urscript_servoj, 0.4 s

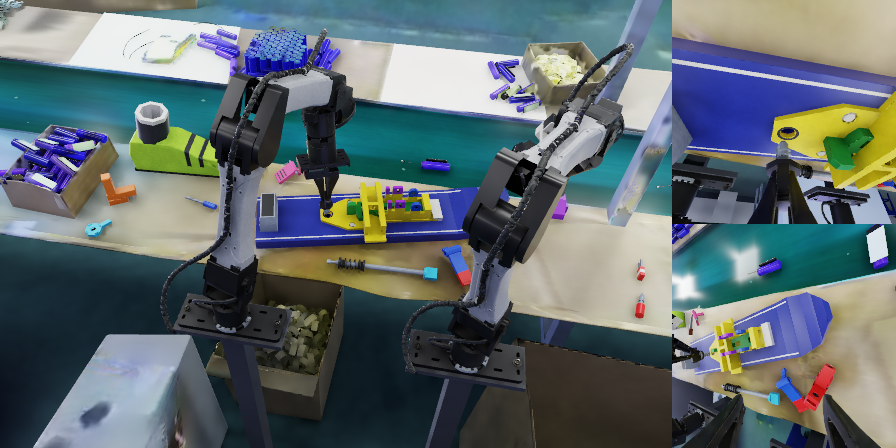R joints -29 81 72 -71 -35 -19, 281 -268 189, 41 43 -81, -2 -88 -48, 64. L joints -18 110 85 -78 10 -41, 280 96 81, -26 -10 -96, 40 -92 -1, 9. Camera -579 -89 970, 66 12 -74, 19 -98 0
servoj([-0.5094, 1.4195, 1.2596, -1.2343, -0.6082, -0.3298]) # right
rq_move(81) # right
servoj([-0.3163, 1.9206, 1.4872, -1.3588, 0.1828, -0.7103]) # left
rq_move(231) # left

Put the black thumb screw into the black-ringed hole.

servoj([-0.3203, 1.9101, 1.4531, -1.3058, 0.1804, -0.7185]) # left
rq_move(255) # left
